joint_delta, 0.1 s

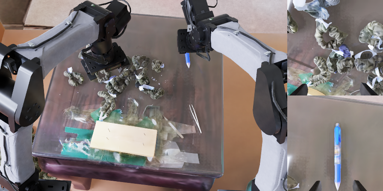R joints 24 117 91 -35 10 16, 468 -123 88, 49 5 -87, 10 -99 0, 44. L joints -28 117 98 -71 1 -59, 345 126 89, -1 0 -100, 50 -86 -1, 74. Camera -88 -7 843, 44 3 -90, 5 -100 0

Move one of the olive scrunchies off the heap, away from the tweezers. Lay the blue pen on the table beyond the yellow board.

R489573552514493489501 L553557544514498589499
